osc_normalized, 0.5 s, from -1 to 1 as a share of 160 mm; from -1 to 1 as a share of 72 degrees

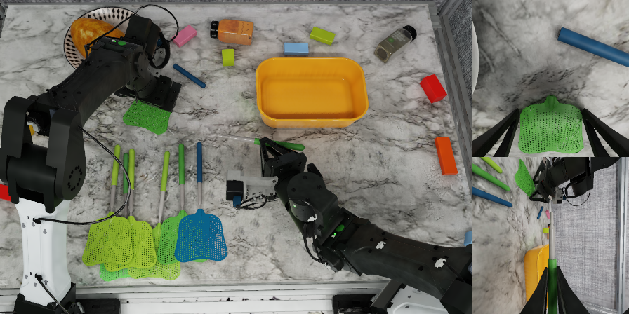R 301 -76 139, 88 39 -28, 32 -4 95, 12. L 480 166 14, 22 -8 -97, -33 -94 0, 91. Camera 6 -4 850, 36 -2 -93, -2 -100 2

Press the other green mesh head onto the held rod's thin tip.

[0.000, 0.000, 0.000, 0.000, 0.000, 0.000, 1.00, 0.000, -0.003, 0.000, 0.001, -0.003, 0.004, -0.11]
